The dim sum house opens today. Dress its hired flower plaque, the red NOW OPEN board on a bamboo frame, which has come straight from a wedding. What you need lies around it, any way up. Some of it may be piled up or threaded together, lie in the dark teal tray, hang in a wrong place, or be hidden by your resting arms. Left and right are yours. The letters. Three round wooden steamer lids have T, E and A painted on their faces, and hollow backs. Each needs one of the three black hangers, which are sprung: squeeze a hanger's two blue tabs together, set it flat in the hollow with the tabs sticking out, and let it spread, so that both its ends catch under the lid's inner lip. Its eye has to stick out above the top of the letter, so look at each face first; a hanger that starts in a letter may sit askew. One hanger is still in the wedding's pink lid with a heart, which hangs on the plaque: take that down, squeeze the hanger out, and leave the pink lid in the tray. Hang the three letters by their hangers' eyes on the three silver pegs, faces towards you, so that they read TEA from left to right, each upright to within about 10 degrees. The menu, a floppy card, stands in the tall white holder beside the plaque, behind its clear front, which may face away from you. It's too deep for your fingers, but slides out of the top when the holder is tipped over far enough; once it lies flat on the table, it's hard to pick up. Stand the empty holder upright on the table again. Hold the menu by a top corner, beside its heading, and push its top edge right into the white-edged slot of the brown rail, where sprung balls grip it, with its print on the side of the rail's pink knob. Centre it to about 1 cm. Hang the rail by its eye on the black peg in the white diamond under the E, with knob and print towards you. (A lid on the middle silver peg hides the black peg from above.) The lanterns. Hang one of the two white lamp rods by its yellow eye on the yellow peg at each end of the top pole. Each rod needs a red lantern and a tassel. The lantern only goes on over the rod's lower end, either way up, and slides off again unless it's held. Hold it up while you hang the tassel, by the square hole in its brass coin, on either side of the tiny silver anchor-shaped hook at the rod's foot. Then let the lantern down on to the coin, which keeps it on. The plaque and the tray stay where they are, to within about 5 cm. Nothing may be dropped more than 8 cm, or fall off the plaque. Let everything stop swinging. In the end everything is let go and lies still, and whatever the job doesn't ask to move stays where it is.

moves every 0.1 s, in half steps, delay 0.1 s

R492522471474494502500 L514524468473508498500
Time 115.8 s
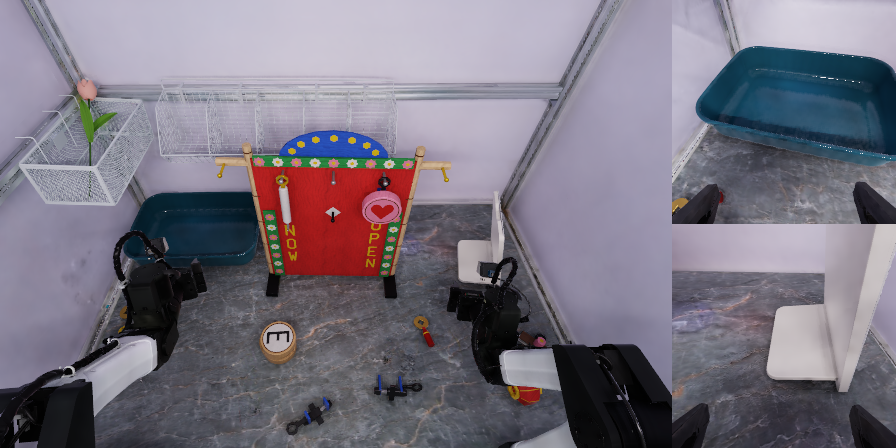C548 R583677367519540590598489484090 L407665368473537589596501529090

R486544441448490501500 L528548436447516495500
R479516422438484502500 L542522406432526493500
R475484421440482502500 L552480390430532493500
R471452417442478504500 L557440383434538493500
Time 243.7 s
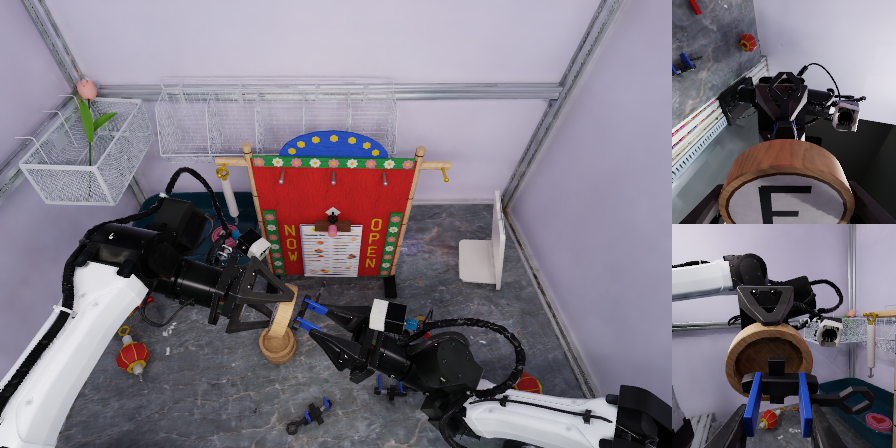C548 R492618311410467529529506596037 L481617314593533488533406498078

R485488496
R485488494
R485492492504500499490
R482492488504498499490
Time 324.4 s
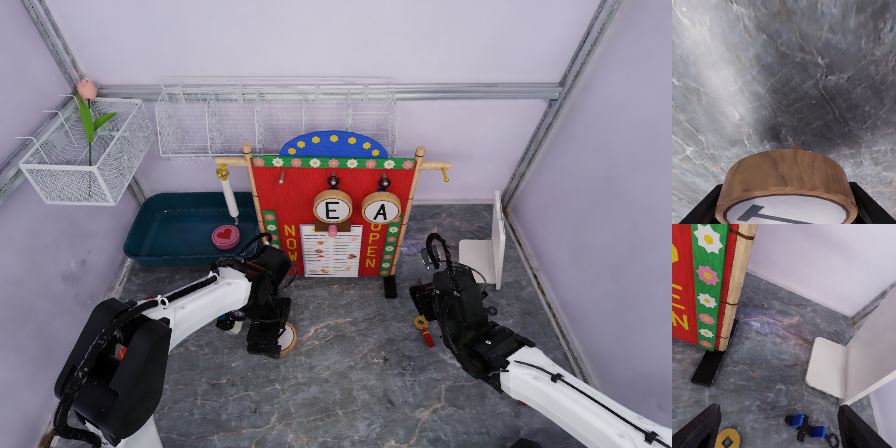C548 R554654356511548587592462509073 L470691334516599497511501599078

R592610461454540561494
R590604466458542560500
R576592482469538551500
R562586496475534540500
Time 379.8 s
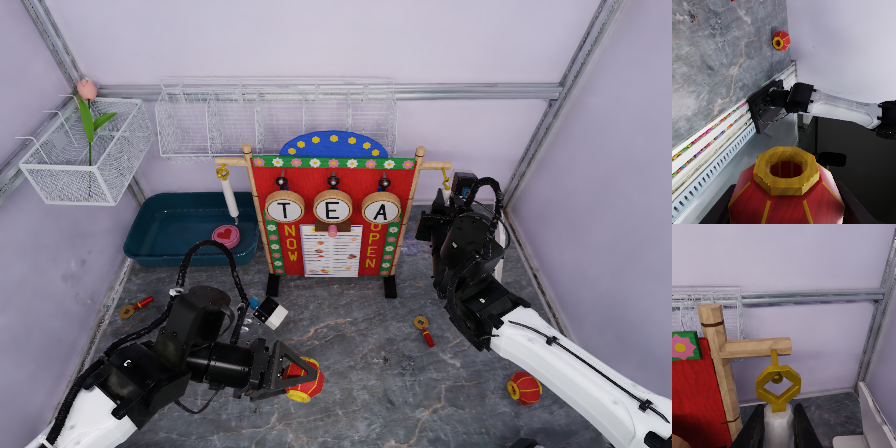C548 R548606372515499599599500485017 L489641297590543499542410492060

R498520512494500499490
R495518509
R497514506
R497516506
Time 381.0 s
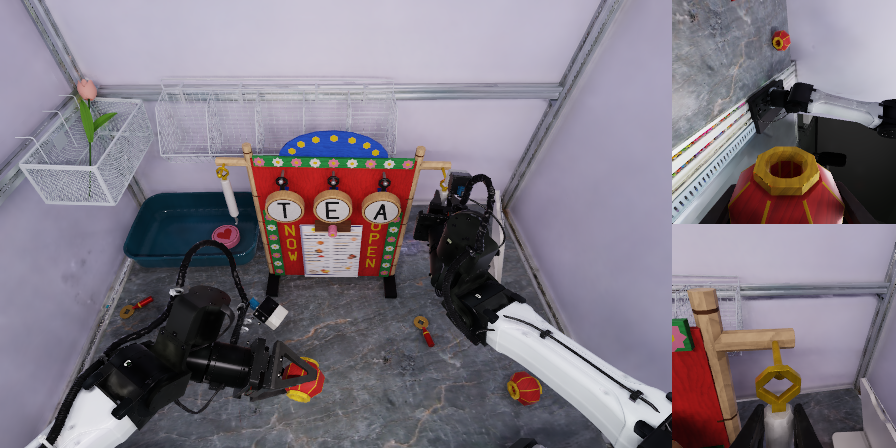C548 R548609374515502599599499485017 L489641297590543499542410492060

R504498514
R503498520
R499500520
R497500521
R498498518
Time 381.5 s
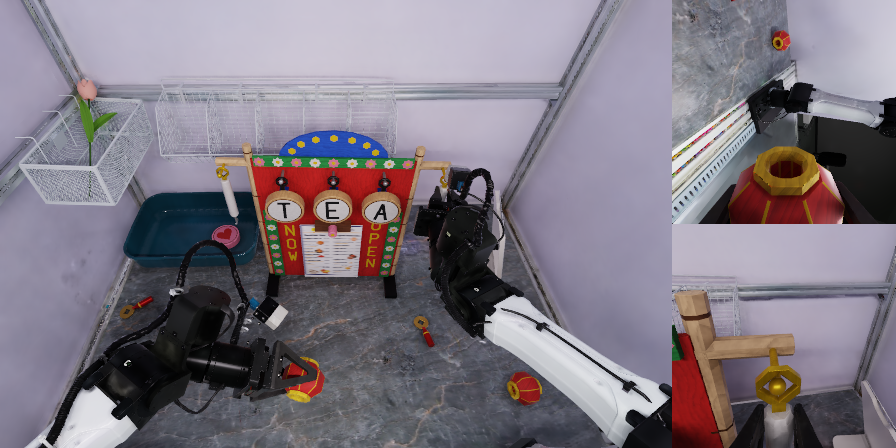C548 R548609377515503599599498485017 L489641297590543499542410492060

R500496512
R500496512
R500496514
R500502512
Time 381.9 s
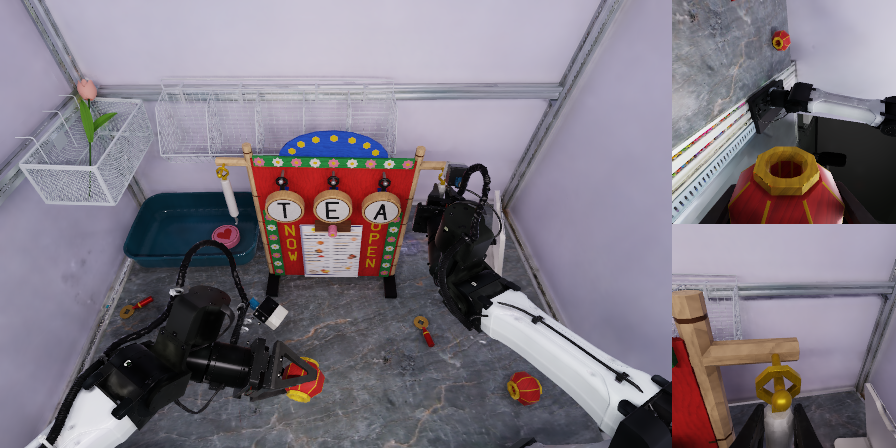C548 R548609380515503599599498485017 L489641297590543499542410492060

R501508506
R500508502
R500504500
R502506500
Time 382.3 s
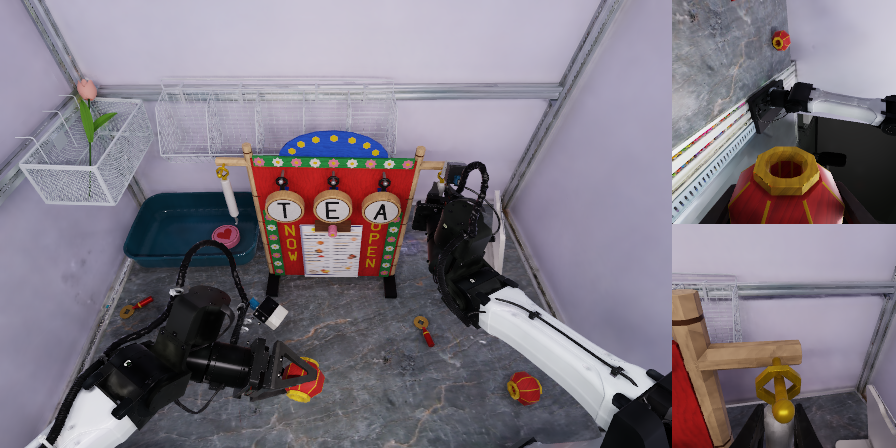C548 R548609381515503599599499485017 L489641297590543499542410492060

R500510500
R502510500
R502510500
R502512500
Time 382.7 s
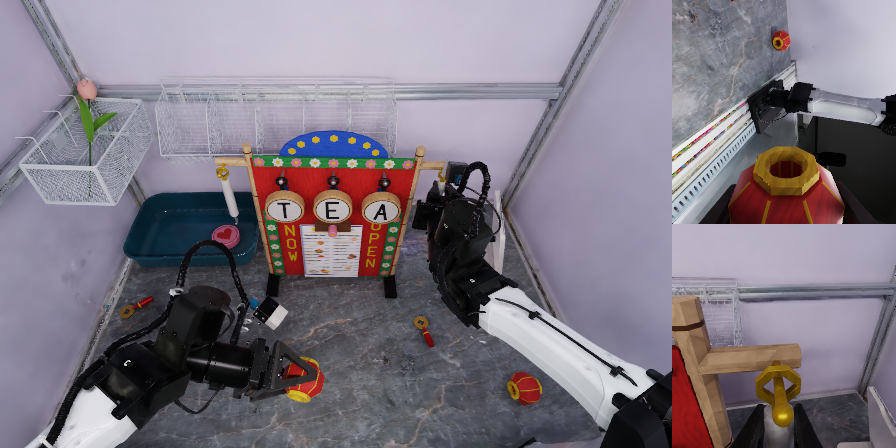C548 R548609381515502599599499485017 L489641297590543499542410492060

R500512500
R500508500
R500504500
hold
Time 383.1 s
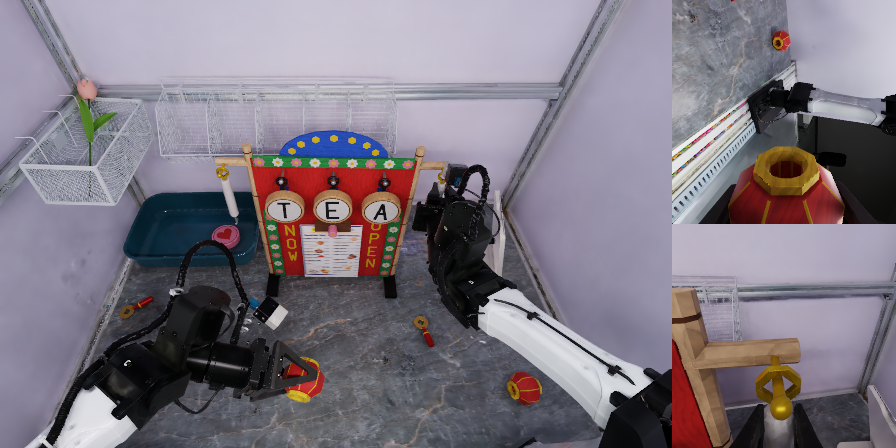C548 R549610381515502599599499485017 L489641297590543499542410492060

hold
hold
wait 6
R500504500498500500522
R500504500498500500522
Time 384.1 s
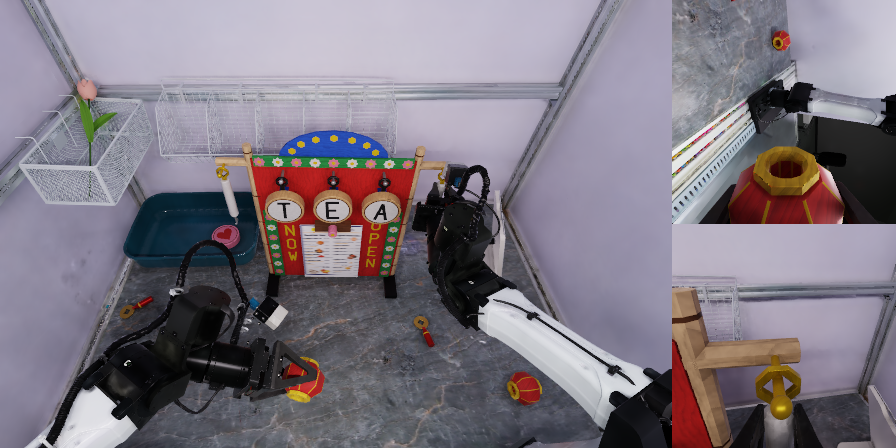C548 R549610381515502599599499485021 L489641297590543499542410492060

R500504500498500500516
hold
hold
hold
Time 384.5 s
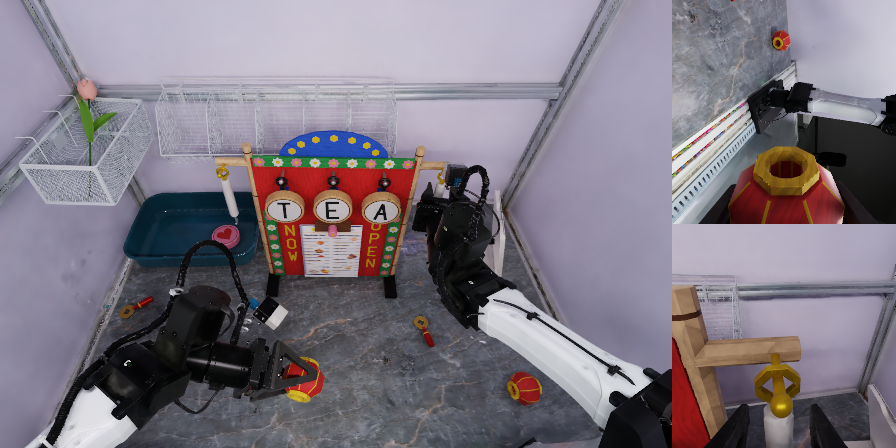C548 R549610381515502599599499485037 L489641297590543499542410492060

R501508478498504498500
R502514455494506497500
R495538422480500489500
R486544395472492484500
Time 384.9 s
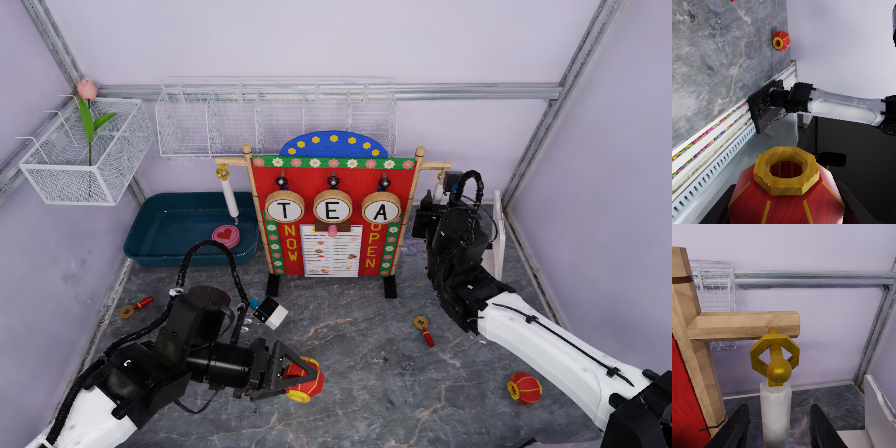C548 R548617377516508598599495485037 L489641297590543499542410492060

R491578390450482476500
R500618399427476469500
R510646410411474470500
R508658410403472473500
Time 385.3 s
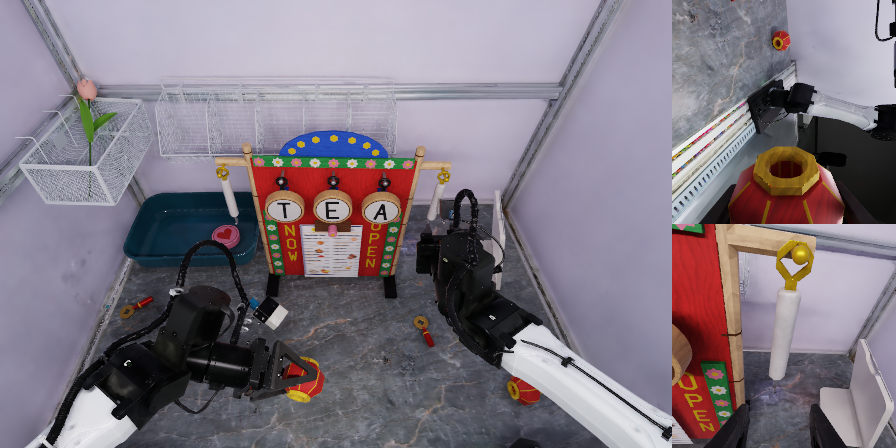C548 R547629362509533594598481498037 L489641297590543499542410492060

R508640412405476483500
R511612416410480492500
R506602423411486498500
R504606423407488502500
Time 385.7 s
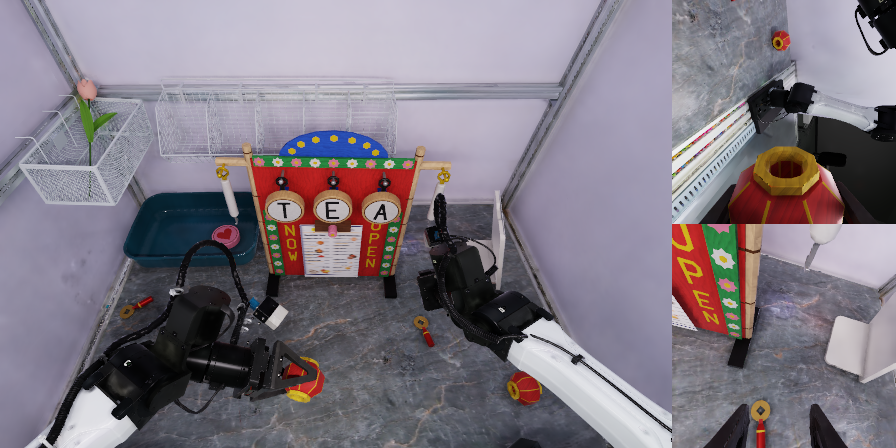C548 R549649352504572570596477518037 L489641297590543499542410492060

R500608425406494507500
R500602427408498508500
R498594438415502512500
R499586448421504513500
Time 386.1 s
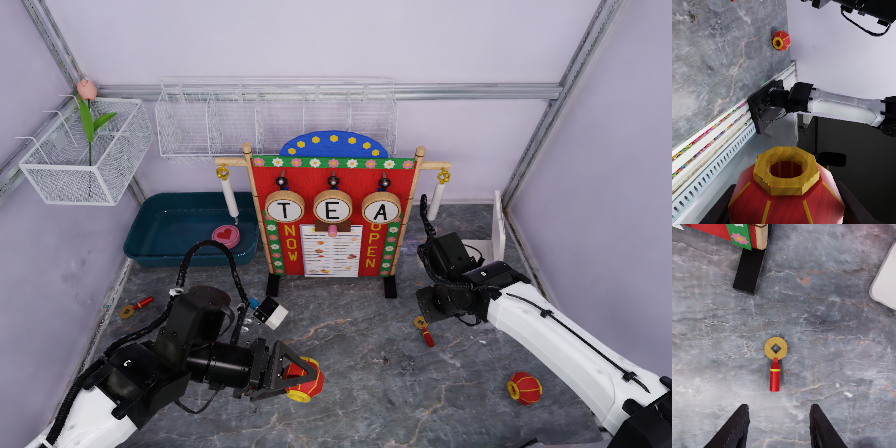C548 R550668345503596529596489526037 L489641297590543499542410492060

R500578468441506510500
R498570486459506508500
R495552495478502505500
R496540501492500503500
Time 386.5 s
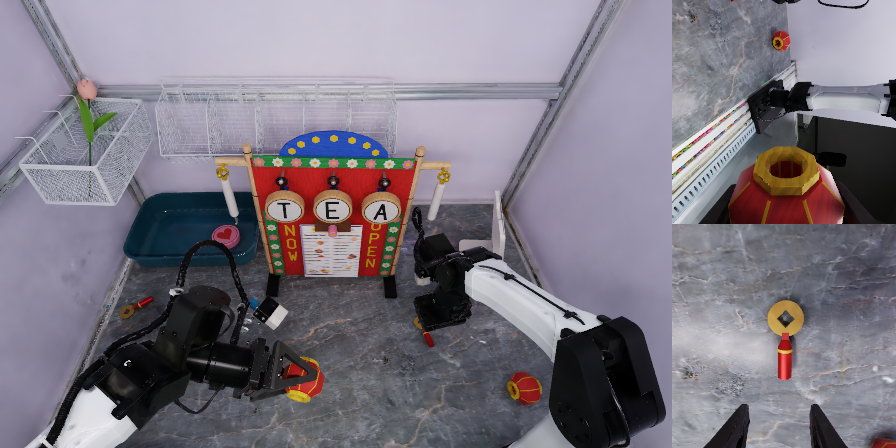C548 R552682343502600502597497523037 L489641297590543499542410492060

R498520498498498502500
R501512490496498501500
R501504490494498501500
R501502490494498501500
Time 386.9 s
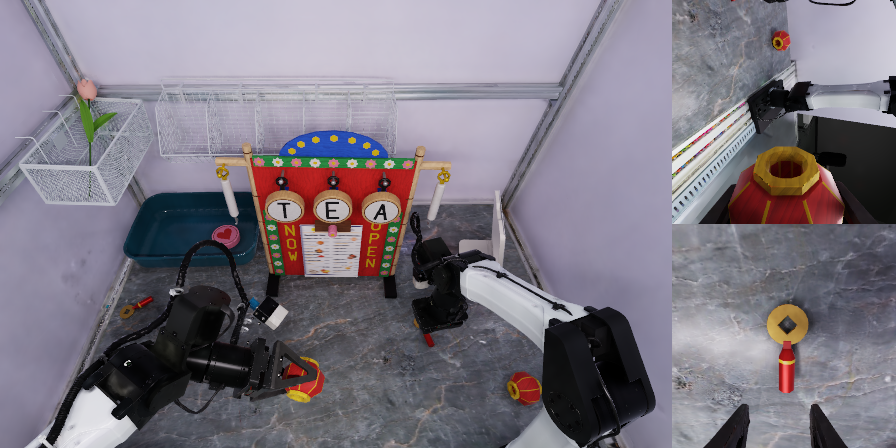C548 R552685344501600503597498522037 L489641297590543499542410492060

R501502490494498501500
R501502490
R501502490
R501502492
R501502492
R501502492
R501500494
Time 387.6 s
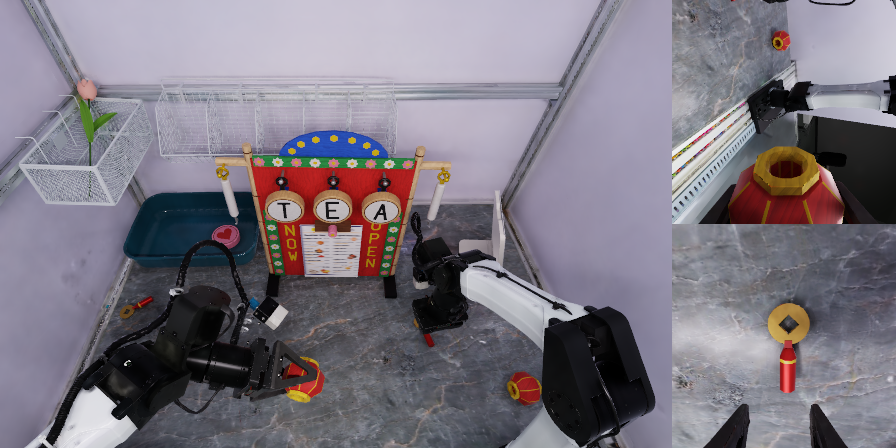C548 R552685343501600502598499522037 L489641297590543499542410492060

R499500496
hold
hold
hold
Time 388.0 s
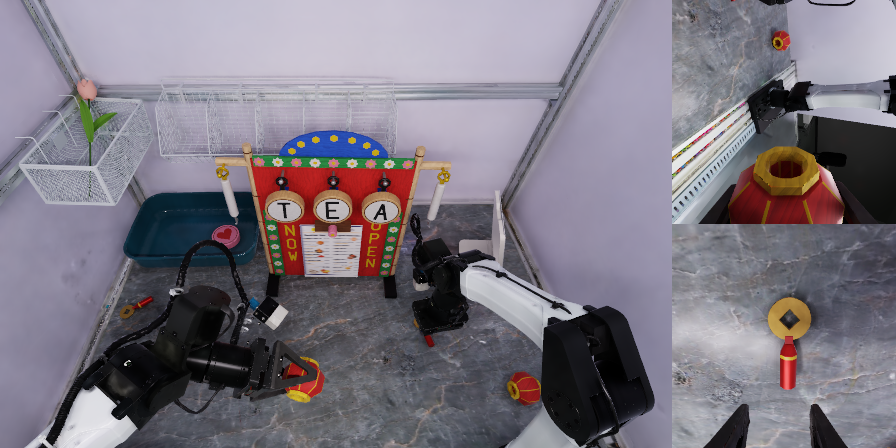C548 R552685342501600500597499523037 L489641297590543499542410492060

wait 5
R501514506498500500500
R503528510494502501500
R506542511494504501500
R506546515
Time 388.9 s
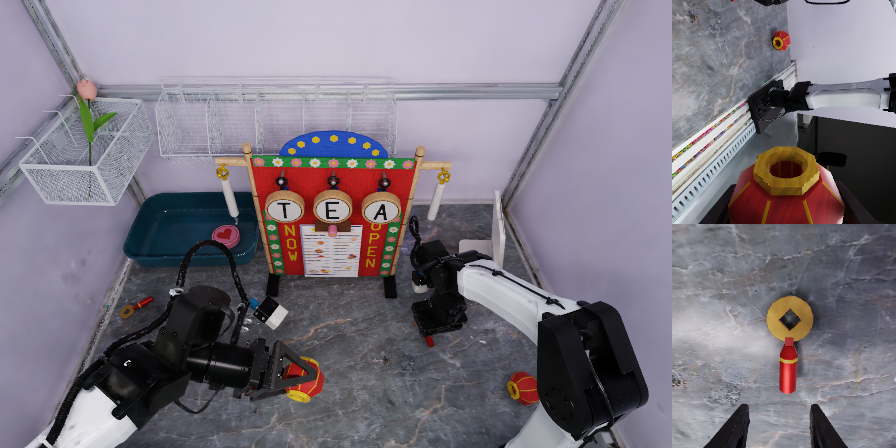C548 R552688342502600497597499523037 L489641297590543499542410492060

R504542516
R501544508
R502544498500500502500
R503542494498500500500
